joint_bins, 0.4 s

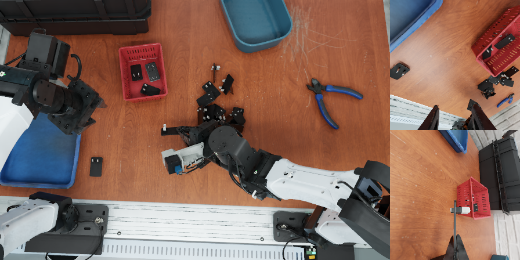R joints 58 88 27 32 2 -61, 214 30 88, 49 72 -48, 63 9 77, 2. L joints -9 73 60 -66 16 -64, 231 219 152, 13 -30 -95, 79 -54 28, 37. Camera 8 4 855, 26 -1 -96, 4 -100 2

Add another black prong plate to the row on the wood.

167 156 137 161 189 95 0 112 138 135 118 147 78 104
